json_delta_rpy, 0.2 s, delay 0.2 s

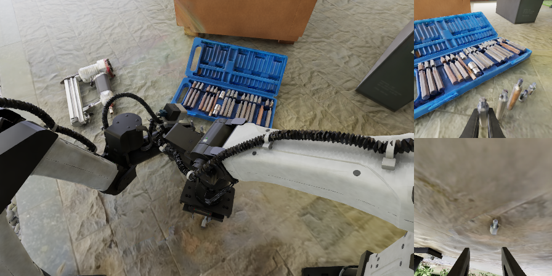R 143 4 48, -30 19 -93, -29 -95 -10, 35. L 371 32 56, 57 -77 -28, -81 -59 -1, 11. Camera 54 -5 549, 50 -2 -87, -3 -100 0

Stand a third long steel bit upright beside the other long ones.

{"left": {"position": {"x": 0.7, "y": -0.4, "z": 3.9}, "rotation": {"roll": -0.1, "pitch": -0.4, "yaw": 0.0}, "grip": 0.25}}
